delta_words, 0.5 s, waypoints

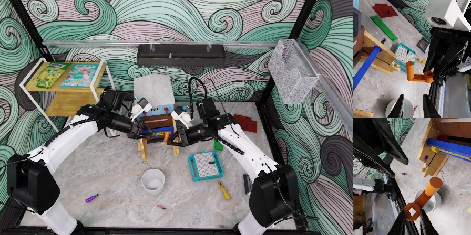R -24 638 421, -85 53 1, 44 69 57, 20. L -97 624 450, 86 50 0, 33 -58 -75, 26. Camera 885, 0 76 65, 100 0 0

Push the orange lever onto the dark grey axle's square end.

R right 82 up 33 away 78 tipnear 6 cw 33 tipleft 6 close 20 L right 0 tipaway 0 open 1
